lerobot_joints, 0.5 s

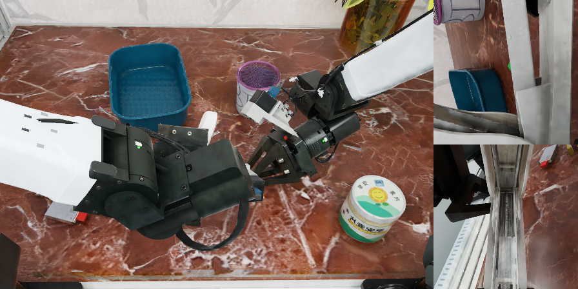R joints 25 107 50 -37 -73 -57, 178 -44 90, -43 86 -29, 79 20 -58, 29. L joints -79 80 44 -31 -49 29, 176 56 122, 79 -11 -61, -60 8 -79, 93. Camera -164 24 571, 65 -2 -76, -1 -100 2
{"right_j1.pos": 25.1, "right_j2.pos": 107.5, "right_j3.pos": 50.3, "right_j4.pos": -37.4, "right_j5.pos": -72.7, "right_j6.pos": -57.0, "right_grip.pos": 31, "left_j1.pos": -79.5, "left_j2.pos": 80.2, "left_j3.pos": 43.7, "left_j4.pos": -31.1, "left_j5.pos": -49.2, "left_j6.pos": 28.6, "left_grip.pos": 100}

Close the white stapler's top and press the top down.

{"right_j1.pos": 25.1, "right_j2.pos": 107.5, "right_j3.pos": 50.3, "right_j4.pos": -37.4, "right_j5.pos": -72.5, "right_j6.pos": -57.0, "right_grip.pos": 0, "left_j1.pos": -81.0, "left_j2.pos": 89.4, "left_j3.pos": 49.8, "left_j4.pos": -27.2, "left_j5.pos": -47.6, "left_j6.pos": 26.8, "left_grip.pos": 84}
